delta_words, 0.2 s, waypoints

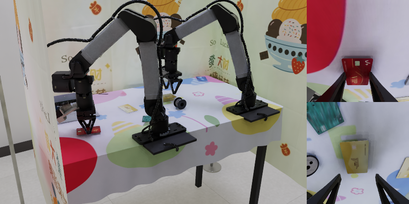R 80 476 1353, 0 100 1, -42 -1 91, 75. L -237 505 1007, 3 100 0, -25 1 97, 52. Camera 523, 0 37 93, 100 0 0

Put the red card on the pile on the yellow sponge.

R right 19 up 16 away 28 tipaway 2 cw 10 tipleft 3 open 1 L right 16 up 24 away 19 cw 12 tipleft 1 close 5
